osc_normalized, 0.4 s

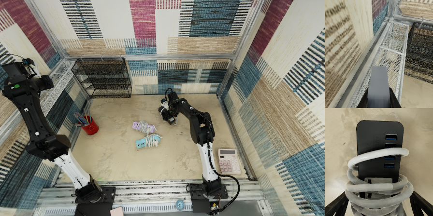R 500 -113 45, 30 25 -92, 62 -79 -1, 89. L 474 548 416, 82 28 -50, 32 -95 1, 24. Camera -113 -55 890, 63 -1 -78, -3 -100 -1

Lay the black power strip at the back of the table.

[0.006, 0.011, -0.053, 0.001, 0.008, 0.001, -0.94, -0.012, 0.000, -0.002, -0.001, -0.001, -0.002, 0.15]
